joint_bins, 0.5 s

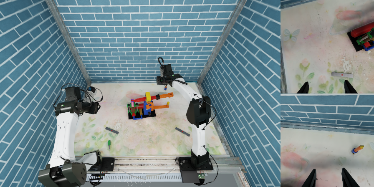R joints 19 123 115 -36 2 12, 562 -122 206, 69 19 -70, 15 -98 -11, 39. L joints 14 64 70 -62 17 23, 280 322 260, 59 -15 -79, -25 -97 0, 53. Camera -123 35 861, 64 0 -77, 0 -100 -1

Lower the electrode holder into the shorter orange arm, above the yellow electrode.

104 140 118 160 114 94 104 128 128 128 128 128 128 146
